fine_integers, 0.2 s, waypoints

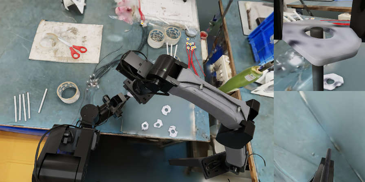R 350 27 163, 26 9 -96, -81 -52 -27, 40. L 356 45 93, 39 -92 -5, -91 -38 -14, 7. Camera 128 152 744, 35 -22 -91, -26 -96 13
35023,2654,16287,-25589,14045,-2759,3974,35599,4465,9333,14976,-11467,15592,662

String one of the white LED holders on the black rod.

35216,2601,15487,-25660,14078,-2741,3380,35599,4465,9132,15063,-11419,15508,0
